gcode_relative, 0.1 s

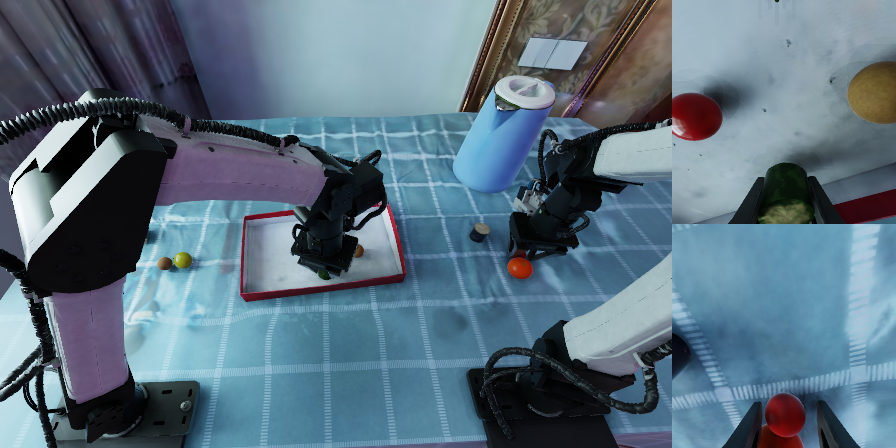R 246 -387 17, -1 0 -100, -17 -99 0, 39. L 217 11 25, 0 0 -100, -37 -93 0, 30. Camera -73 9 551, 61 -3 -80, -4 -100 1

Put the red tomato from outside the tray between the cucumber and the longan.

T1 G91 G1 X0.0 Y0.0 Z0.0 A0.0 B0.0 C0.0 S33.7
T2 G91 G1 X0.3 Y0.4 Z0.1 A0.0 B0.0 C0.0 S28.2
